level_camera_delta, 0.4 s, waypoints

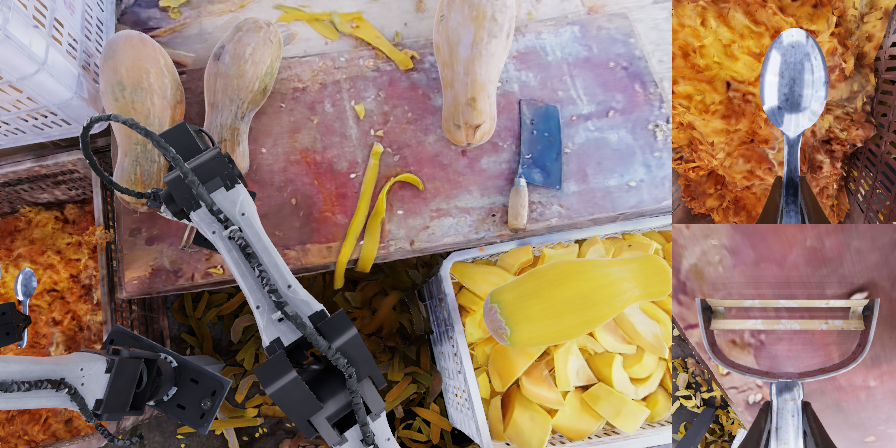R -165 712 180, -13 99 0, 26 3 96, 23. L -537 802 42, 0 98 19, 97 -5 25, 13. Camera 1078, 1 96 26, 100 -1 0

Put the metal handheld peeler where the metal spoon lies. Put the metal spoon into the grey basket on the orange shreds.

R491511514509501505477 L483582514506503509487
